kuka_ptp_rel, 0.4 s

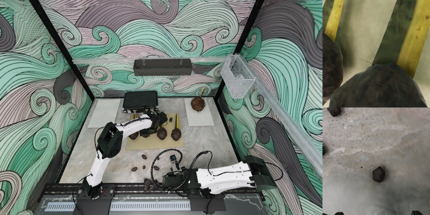R joints 91 58 29 -50 29 68, 80 -137 69, 49 18 -85, 34 -94 0, 56. L joints -47 130 107 -70 -28 -64, 351 47 72, 32 35 -88, 33 -91 -25, 66. Camera -128 -67 880, 65 0 -76, -1 -100 -1

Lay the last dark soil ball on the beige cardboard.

R: GRIP(55.8)
L: PTP_REL {A1 -0.06, A2 0.76, A3 -1.56, A4 2.24, A5 0.00, A6 -0.06}
L: GRIP(62.0)
